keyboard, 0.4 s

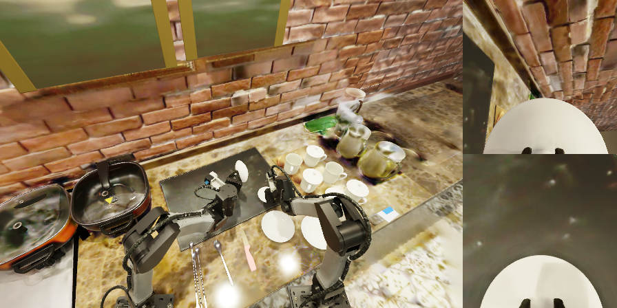R 197 848 558, -23 67 71, 95 1 30, 16. L 29 685 534, 21 8 97, 22 -98 4, 16. Camera 900, 1 72 69, 100 -1 0

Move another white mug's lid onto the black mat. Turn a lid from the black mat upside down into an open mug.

R> f8 x16 L> a2 r6 w1 q3 l3 x16
